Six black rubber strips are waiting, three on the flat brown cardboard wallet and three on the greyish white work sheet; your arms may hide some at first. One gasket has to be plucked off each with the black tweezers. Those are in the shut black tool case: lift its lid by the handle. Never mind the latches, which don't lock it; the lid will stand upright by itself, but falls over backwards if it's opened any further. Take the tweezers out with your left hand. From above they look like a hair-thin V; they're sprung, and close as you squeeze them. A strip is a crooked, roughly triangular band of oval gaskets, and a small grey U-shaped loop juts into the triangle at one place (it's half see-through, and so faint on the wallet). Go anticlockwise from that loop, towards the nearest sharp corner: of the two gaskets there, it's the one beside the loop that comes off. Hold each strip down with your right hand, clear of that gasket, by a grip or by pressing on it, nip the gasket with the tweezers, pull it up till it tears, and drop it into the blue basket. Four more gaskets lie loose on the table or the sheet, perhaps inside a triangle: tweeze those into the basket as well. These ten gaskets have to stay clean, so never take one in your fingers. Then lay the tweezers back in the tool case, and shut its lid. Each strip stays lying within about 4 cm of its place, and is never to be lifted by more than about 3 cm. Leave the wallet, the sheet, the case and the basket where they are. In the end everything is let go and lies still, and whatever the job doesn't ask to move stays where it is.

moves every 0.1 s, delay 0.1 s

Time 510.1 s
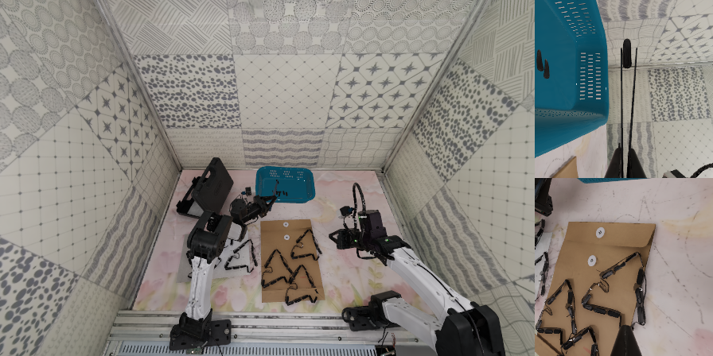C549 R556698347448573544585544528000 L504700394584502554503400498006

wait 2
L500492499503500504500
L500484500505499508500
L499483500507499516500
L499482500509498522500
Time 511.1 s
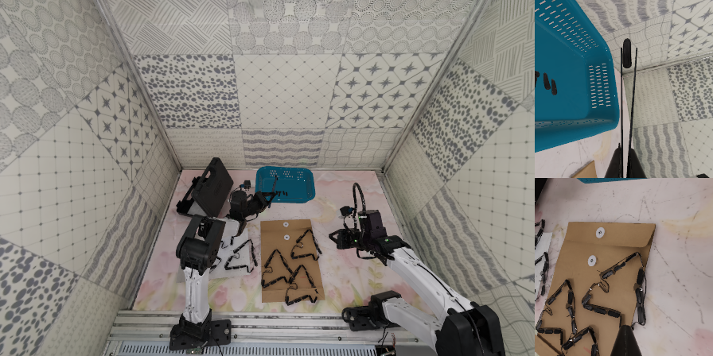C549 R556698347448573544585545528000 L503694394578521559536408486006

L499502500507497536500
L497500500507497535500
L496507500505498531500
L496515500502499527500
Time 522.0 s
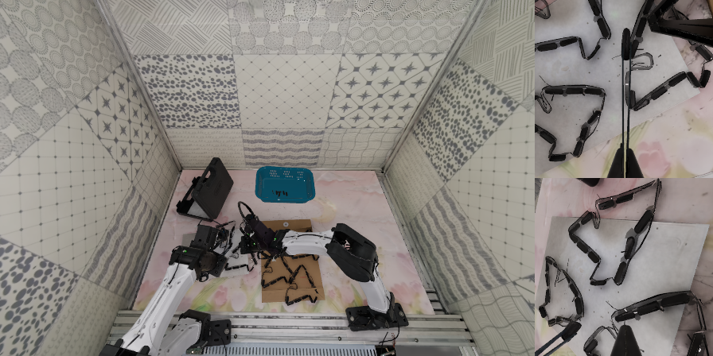C549 R466712348434570527575558533000 L452701328505595531590509458003

R530456539507505507500 L517483587533516512500
R543461540507505504500 L518478590535515514500
R547459537508504504500 L519476590537515516500
R548459527508502503500 L521475587536513518500
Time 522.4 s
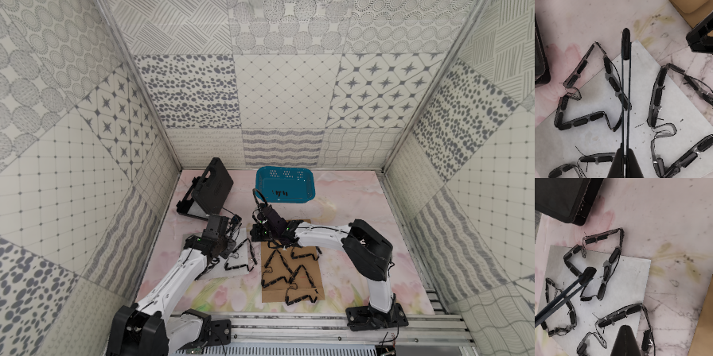C549 R483708360440572535580555526000 L459700349502584554580531448003

R549460520507499502500 L521474584536512519500
R549465511506497502500 L523472580536510521500
R549469504506495501500 L523472576536508522500
R549473494505493501500 L524472569536505524500
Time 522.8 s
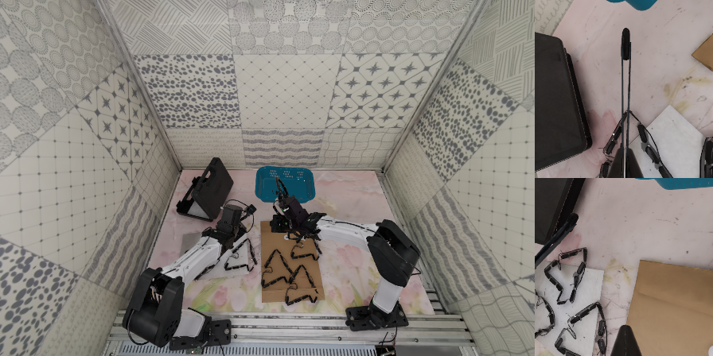C549 R504703365445574539584550523000 L467699369496567574563559450003

R547474488505491501500 L524471565536503525500
R546475482505490502500 L524472558535500525500
R546477478505489503500 L523472552534497525500
R547479473506489503500 L524474544534492525500
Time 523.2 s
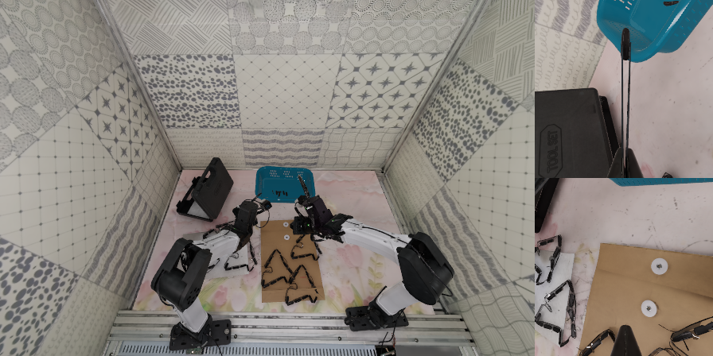C549 R525702359448577537585546524000 L478699385488543589540585465003

R548480471507489504500 L524476536533489525500
R550481474508492504500 L522480526531485521500
R551481478510494504500 L518483517529482518500
R541482486511497504500 L510485508525483511500
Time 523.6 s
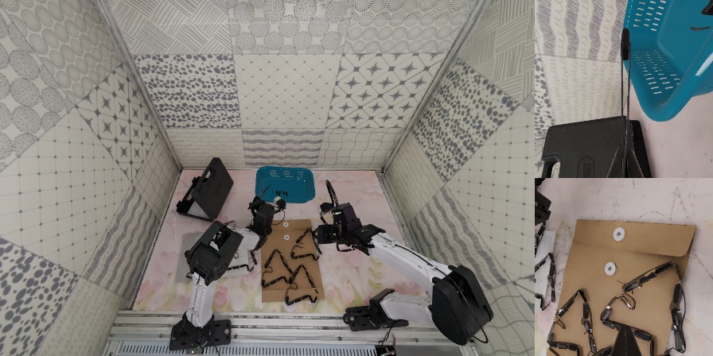C549 R546700349449577538586544525000 L490701395475514596516598489003

R530482491511498504500 L504487502521484506500
R516487498507497504500 L497490498515487502500
R510492502505498503500 L495494498512490500500
R501492505504496503500 L494497497508494499500
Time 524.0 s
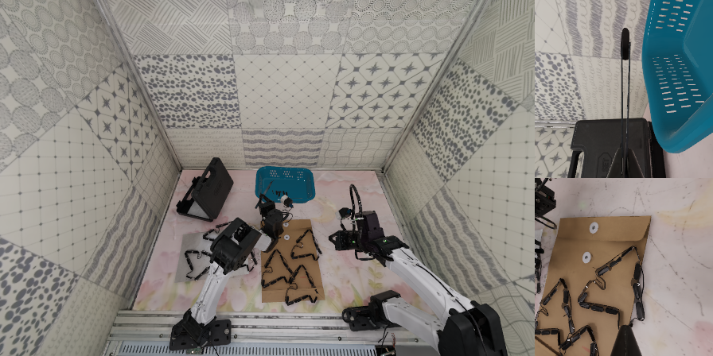C549 R558701346452576543588543523000 L493700396464498593509599505003

R495489505505496504500 L494500497505496499500
R491485507506495505500 L495501497503497498500
R491484508507496505500 L497502497503498498500
R491484508507496505500 L497503498503499498500
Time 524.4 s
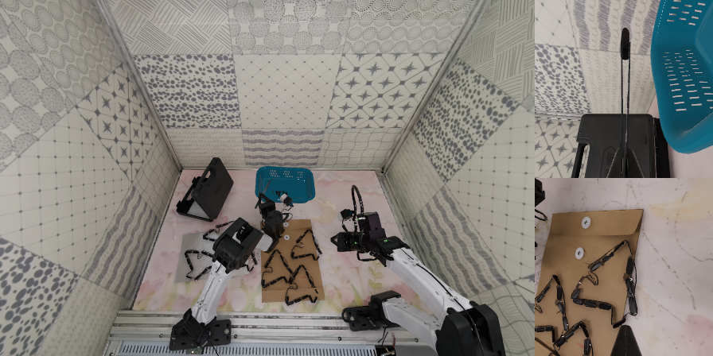C549 R558702345452578541588542522000 L492699396461496592509599508003

R492484509507496505500 L498502498503499498500
R493484509507497504500 L498503498
R494486509506498503500 L499503499
R496488508505499502500 L500502499
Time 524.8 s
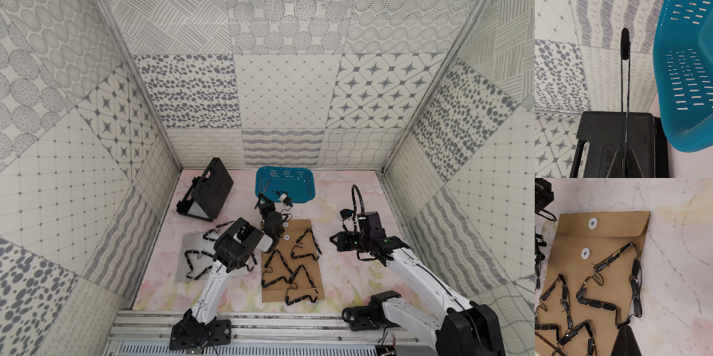C549 R557701345449575542586544525000 L492699396461494592510599511003

R497489506504499502500
R498492505503500501500
R500495503
R501498501
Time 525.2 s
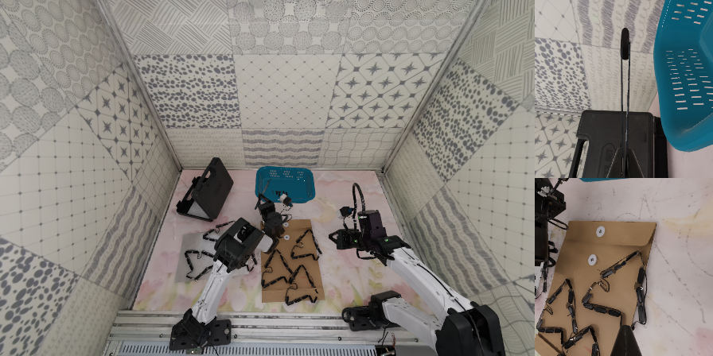C549 R556698347447573544585545528000 L492699396460494592511599511003

hold
hold
hold
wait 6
L500501500499500501514
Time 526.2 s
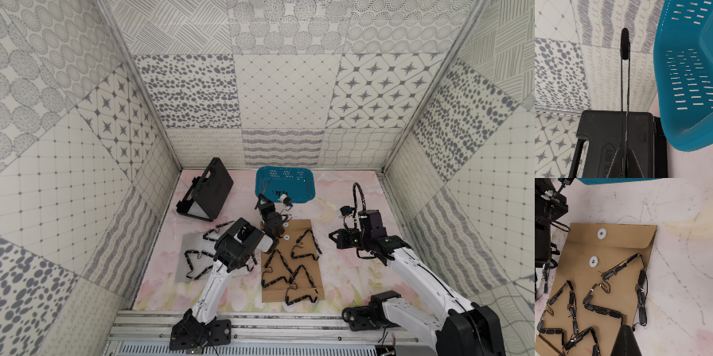C549 R556698347447573544585545528000 L492699395460494592511599511003

L500501500499500501505
hold
hold
hold
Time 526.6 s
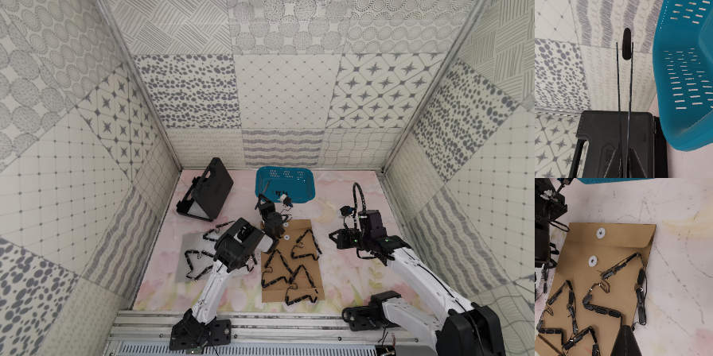C549 R556698347448573544585545528000 L492700396461494592510599510006

hold
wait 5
L499492500500501494500
L499484500499502489500
L499483500496503481500
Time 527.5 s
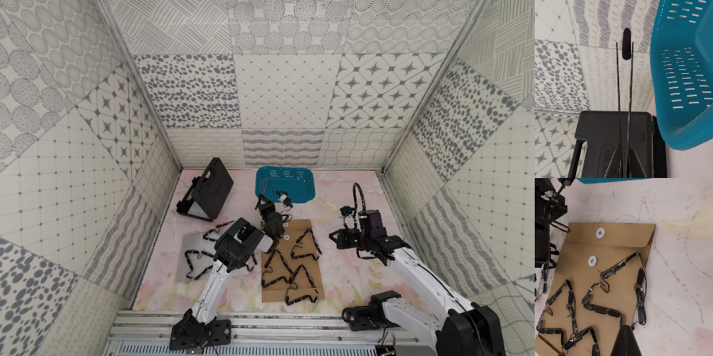C549 R556698347448573544585545527000 L492702395461498592511599507006

L499477500495503474500
L500478501493504468500
L500488501490505466500
L501497500487505465500
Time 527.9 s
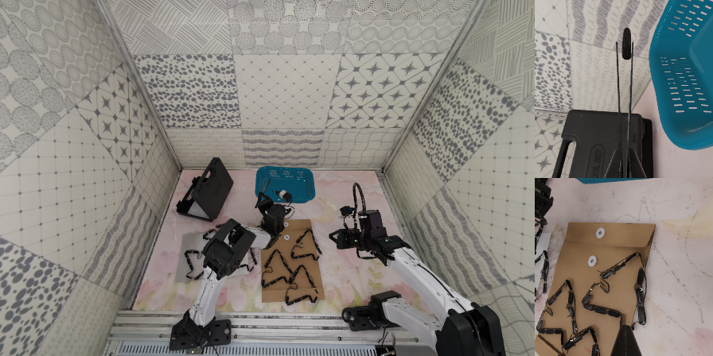C549 R556698347448573544585545527000 L493695395465512593535594501006

L500500501486505464500
L499497501486504465500
L500493500487504465500
L501497500488503470500
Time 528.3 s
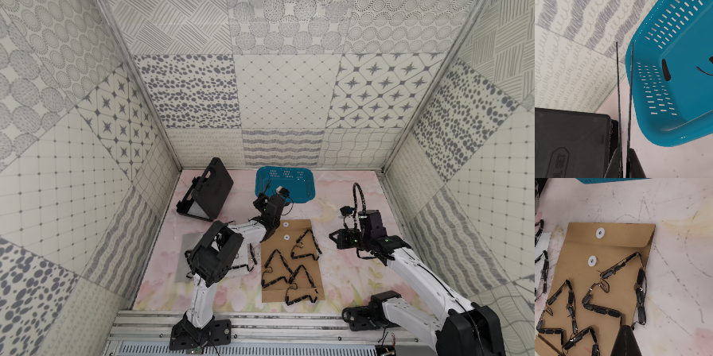C549 R556698347448573544585545527000 L492696395476535590560579485006

L503503499489502475500
L503502499493501483500
L502496500496501489500
L501489502500500492500
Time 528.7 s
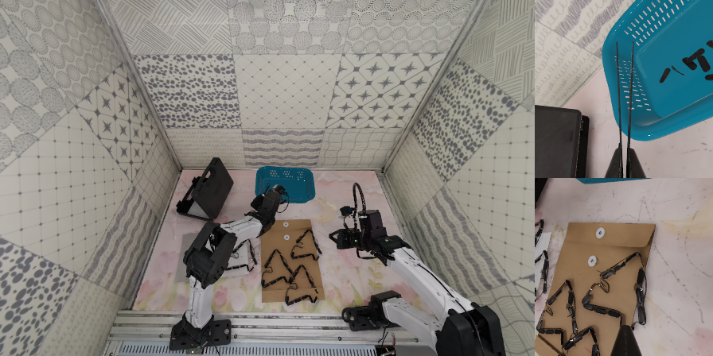C549 R556698347448573544585545527000 L493701394484549586571566475006

L500484504502499493500
L499482505503499494500
L498481506504499495500
L498482505504499496500
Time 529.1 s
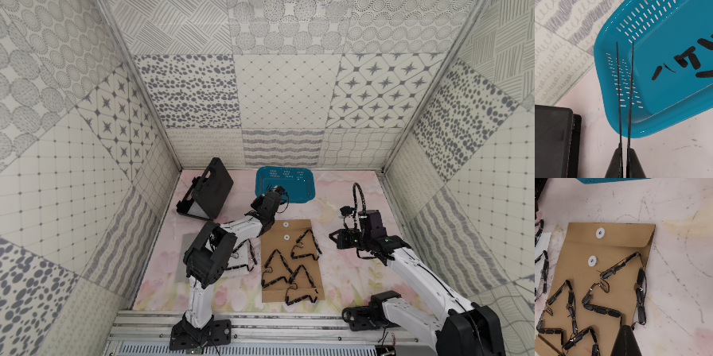C549 R556698347448573544585545527000 L493701394486550585573564474006

L498484504503499497500
L500487502503499497500
L501493501
hold
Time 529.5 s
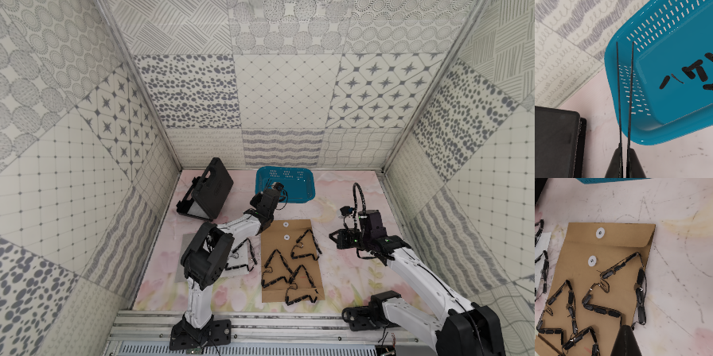C549 R556698347448573544585545527000 L492696395487548587575562477006

L500503500
L500503500
L500503500
L500503500
L500503500
L500503500
L500503500
L500503500
L500503499
R487498503499496500500 L495487498500502499500
R475496506498493501500 L489472496501504497500
R452500510494489501500 L473469489495507499500
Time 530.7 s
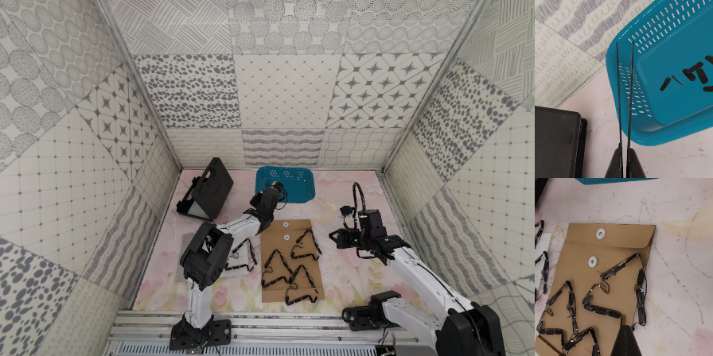C549 R554697348447573542585545529000 L492695395488548587576561477006

R436505512491487500500 L458470482489510501500
R428510513490489499500 L444485471481511506500
R428512515491492499500 L439504461474513509500
R433511514493496499500 L440521448468515511500
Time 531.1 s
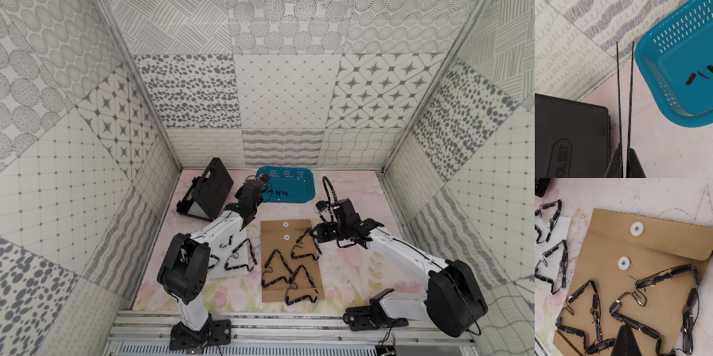C549 R531700351442578524579548537000 L474681392491554584576559471006

R437511514494499499500 L443530441465515510500
R440509514496502500500 L447532433464515508500
R442509516497503500500 L450530428464515505500
R442508519498505501500 L454529423465514502500
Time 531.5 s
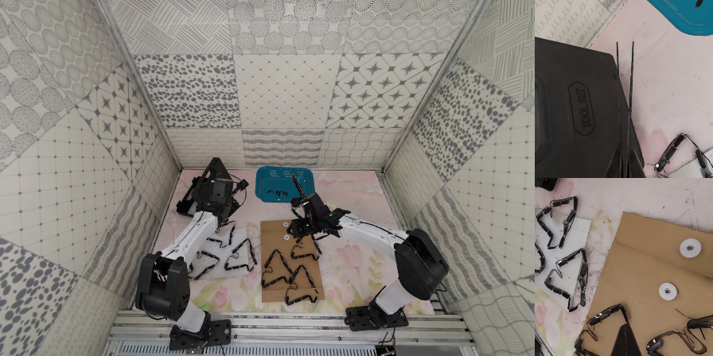C549 R511702355441579518578550537000 L452685379491574566569553450006

R440507521499506502500 L457527419465513499500
R436505525501508503500 L464526418466513496500
R431504528502509505500 L469525419467512492500
R428505531503510506500 L476526429471510489500
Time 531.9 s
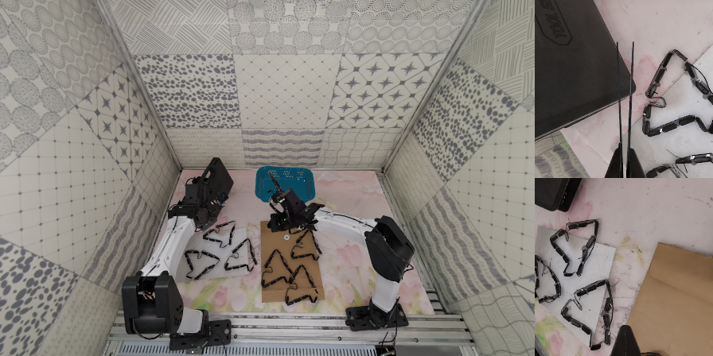C549 R490702364440577521578552534000 L434689361494590544567536435006

R428507532503511508500 L481527438474509487500
R428513529503511508500 L486529456480507486500
R427519525503510509500 L488531470484506486500
R430528518503508508500 L489535487489504487500
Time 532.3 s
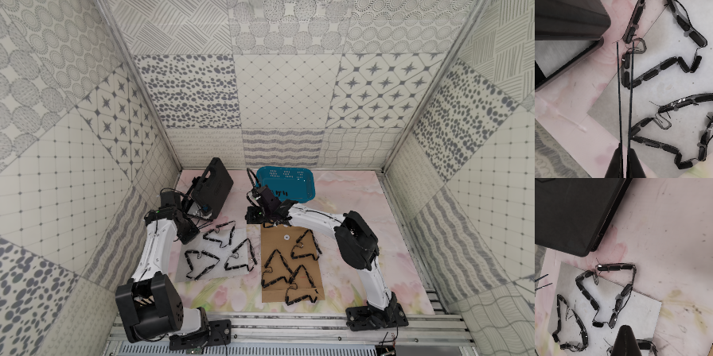C549 R466703374435570529576558530000 L423694350502596529569520430006

R433535511503507508500 L489536498493503488500
R447536504502505506500 L493532505496503491500
R458534500501504505500 L496528509499502492500
R473527499501503503500 L501524506498503493500
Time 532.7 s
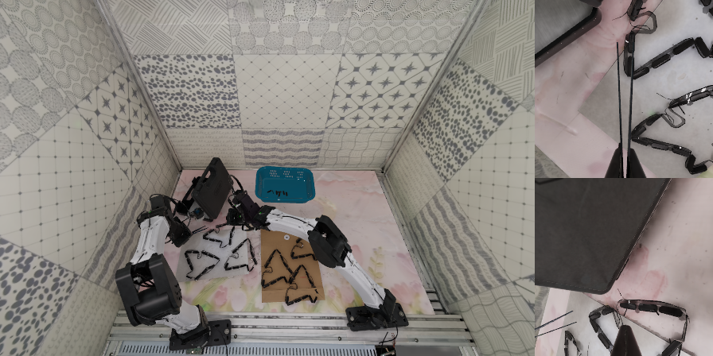C549 R448713376431565533573562528000 L417703352507597525571513431006

R481521500501503502500 L503522503498502493500
R489515500 L506518498497502494500
R492512499 L508513495496503494500
R495513498 L509510492496503494500
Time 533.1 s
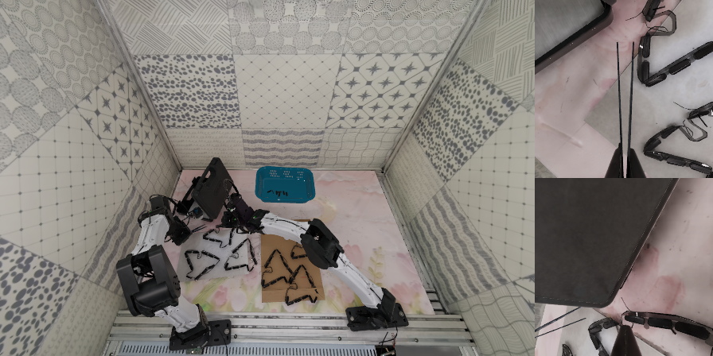C549 R444715377431563534572564527000 L415706355508596527571514431006

R495513497 L510510491495503494500
R495514496 L509509491496502494500
R495514496 L509509491495502494500
R496513496 L508509491495502495500
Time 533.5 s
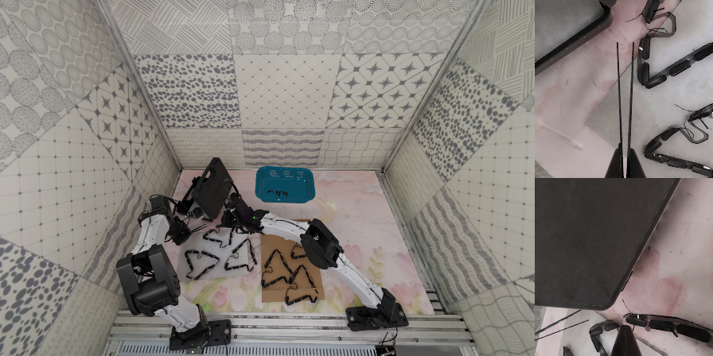C549 R444716377431563535572564527000 L416707355510596527571512430006

R497509497 L507507491496502496500
R499502500 L505504493497501498500
R500498502 L503501496
R500497502 L501500498
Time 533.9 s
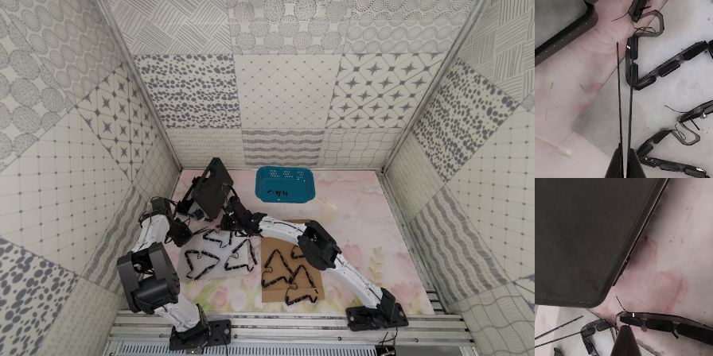C549 R443719376431564535573563527000 L417709353513596523570508429006

R501498502
R501498501
R501498501
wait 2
R501506500 L501503501499500500500
R500514499499500498500 L501508501498500499500
R500520498 L501511501497500498500
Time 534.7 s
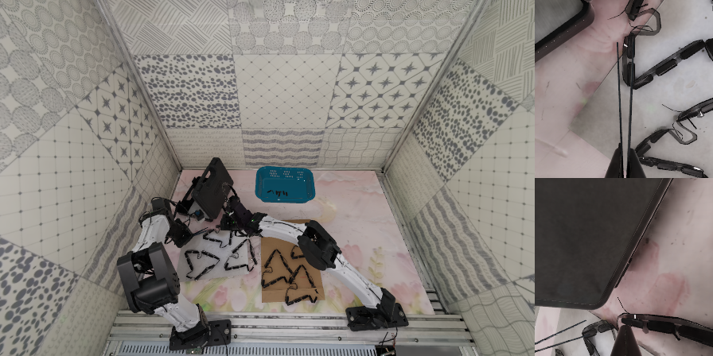C549 R443718376431563535572564527000 L417709353513597523570507429006

R501527497498499496500 L502514500496500498500
R502528497498499496500 L503513500496500498500
R502524497498499497500 L502510501497500498500
R501515498 L501507502
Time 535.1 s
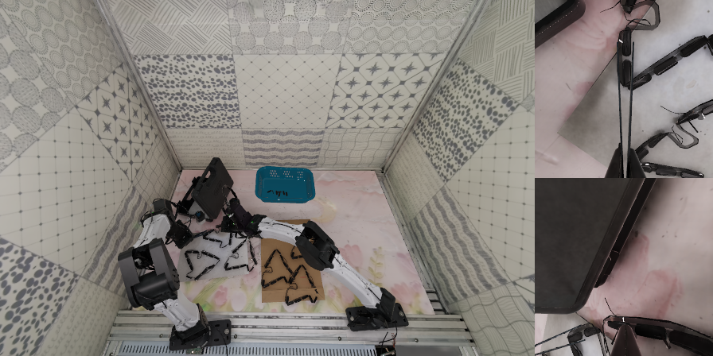C549 R443725376433566534574562526000 L417713352515597519570503429006

R501508498 L501504502
R500506498 L501502503
R500506498 L501500504
R501507498 L501501504
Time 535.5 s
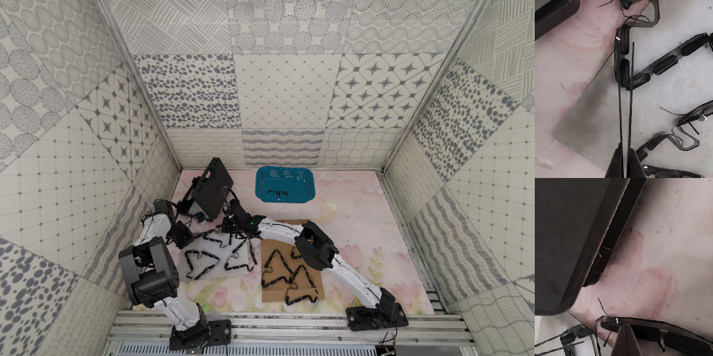C549 R443725376433565534574562526000 L418714352516597517570501429006

R501507498 L501501503
R501507498 L500500503
R501507498 L500500503
R501507498 L500499503
R501506499 L500499503
R502506499 L500498503
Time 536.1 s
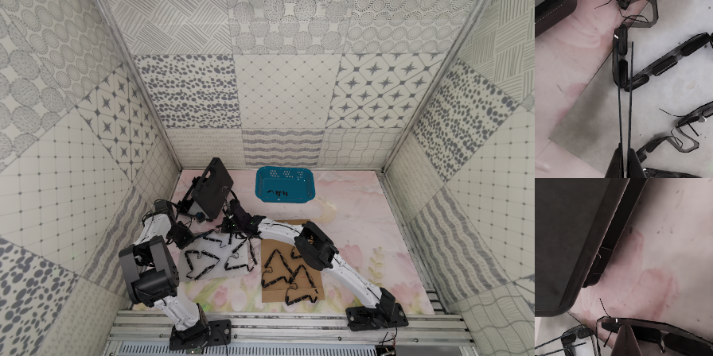C549 R443725376432565534574562526000 L418714352516597517570501428006

R502505499 L499498503
R502505499 L499498502
R502505499
R502505499
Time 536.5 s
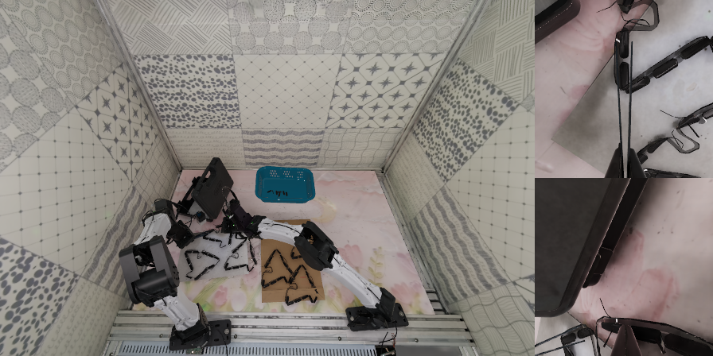C549 R443725376432565534574562527000 L418714353516597517570501429006

R502505499
R502505498
R502505498
R502505498
R502505499
R502505499
R501502499 L500505499498498499500
R500499500500500500500 L501510497496497498500
L501510498496497498500
L500506498498498499500
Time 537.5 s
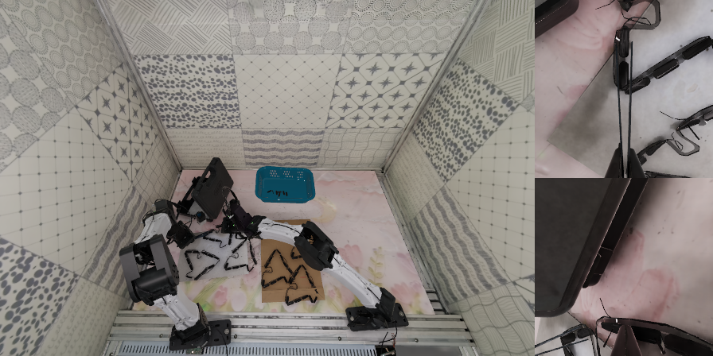C549 R443725376432565534574562527000 L418716352517597515571498430006

hold
hold
hold
hold
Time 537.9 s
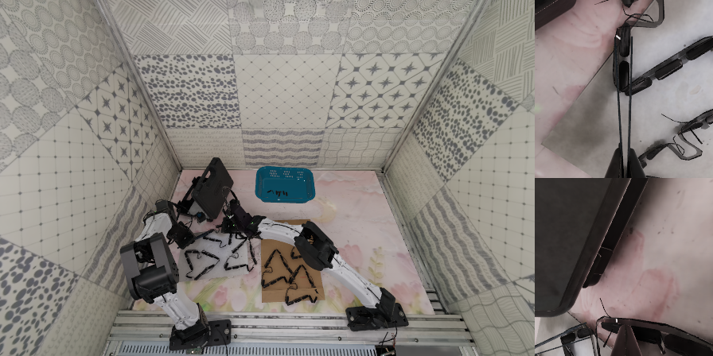C549 R443725376432565534574562527000 L418717352517597515572498430006

hold
L500502499499500500500
L501504498
L501504498498500500495
L500504498498500500495
L500504497
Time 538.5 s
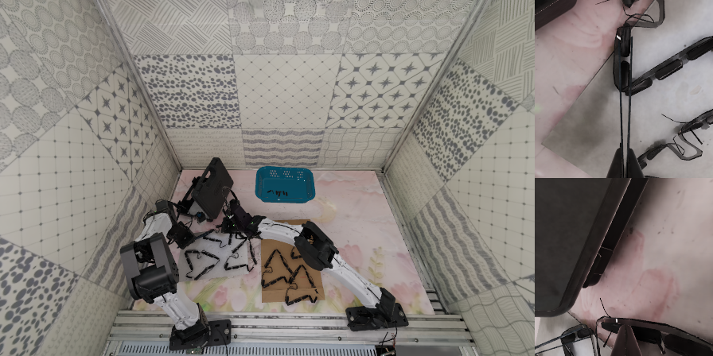C549 R443725376432565534574562527000 L418717353517597515572498431003

L500504498
L500495500501500501500
L500486501504500502506
L501479501504500502500
L503471501504500502500
L503470500502500501500
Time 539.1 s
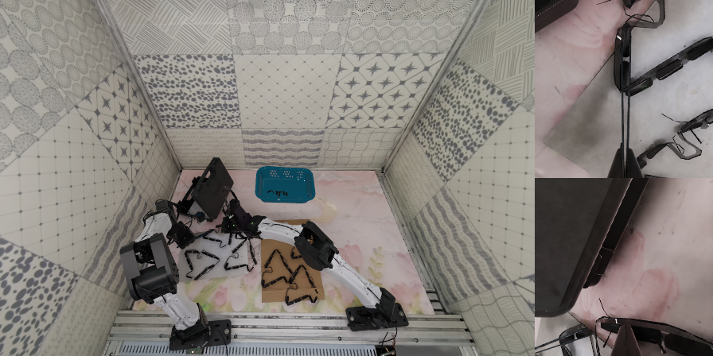C549 R443725376432565535573562527000 L418715352516597516572499431003

L503470500
R502502499 L503476499
R503503498 L503480499
R503504498 L503483499
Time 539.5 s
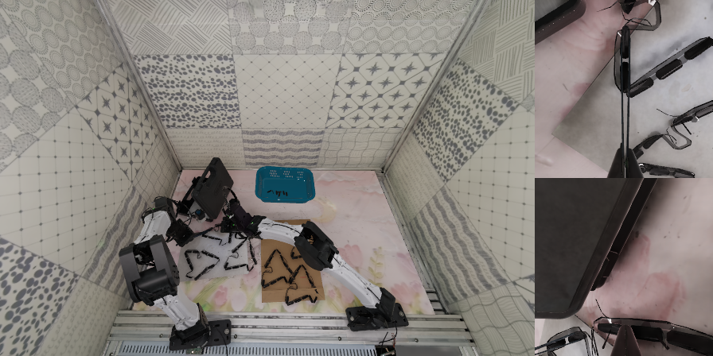C549 R442724376431564535572563528000 L418712353516598515573498431003

R503504498 L503483499
R503504499 L502483499
R503503498 L502483500
R503504498 L502485500
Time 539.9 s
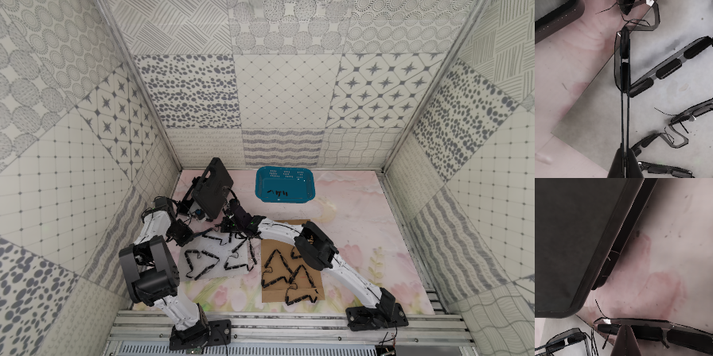C549 R442724376431563534572564528000 L418710352516598515573499431003

R503505499 L501490501
R503506499 L500496500
R499498502 L499503500
R499499502 L499508499
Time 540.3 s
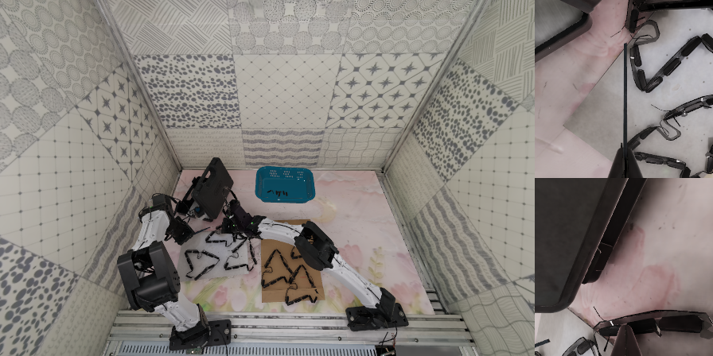C549 R443725375432566533573562527000 L419706353516597519572502431002

R499499502 L500508499
R499499502 L500508499
R499499501 L500508499
R499499502 L499508499
R499499502 L500507499
R499499502 L500505498
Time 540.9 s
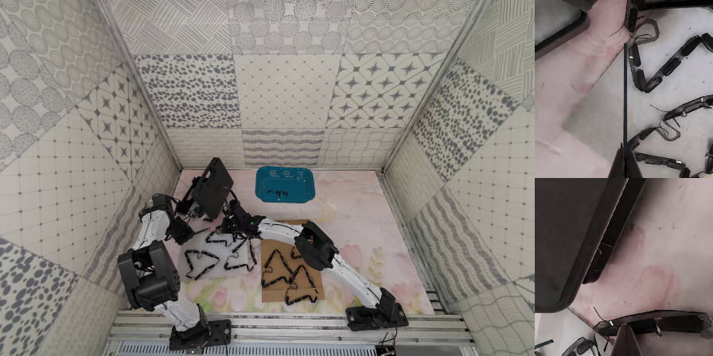C549 R443725375432565533573562527000 L419707353516597517572500431002

R499499502 L500503499
R499499502
R499499502
R499499501
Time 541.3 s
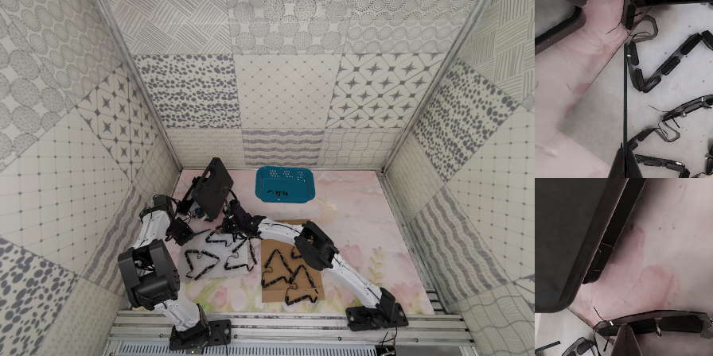C549 R443725375432565533573562527000 L419707352516597517572500431002

R499499502
R499499502
R499499502 L496489494
R499499501 L493479489502500501500
R499499501 L489468480503500502500
R499499502 L486458474505500503500
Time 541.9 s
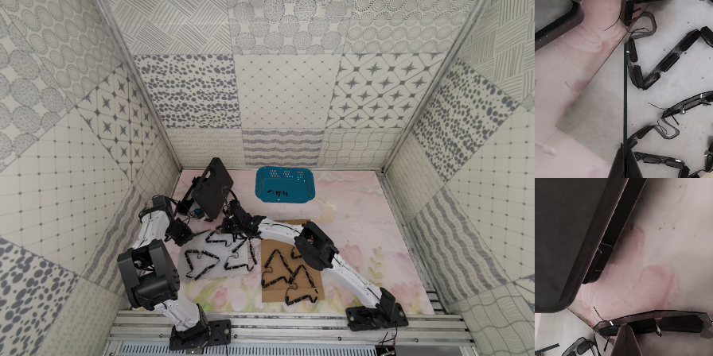C549 R443725375432566533573562527000 L418706350516597516572499431002

R499499502 L487460482510502507500
R499499502 L490469492513504509500
L490480505517505514500
L485486512520505518500
